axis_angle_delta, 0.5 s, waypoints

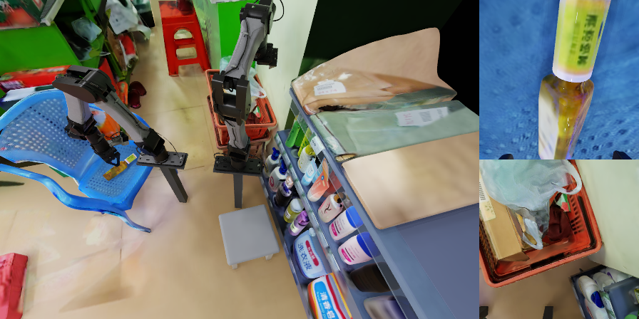R 275 -215 306, 48 -1 -88, 1 -100 2, 92. L 6 434 -65, -10 -6 -99, -52 -85 10, 65. Camera -498 -226 786, 56 6 -83, 10 -99 0

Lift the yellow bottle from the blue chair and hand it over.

left position: -0.4 -1.1 -6.6; rotation: 0.06 0.96 -0.27 3.4; gripper: 6.4
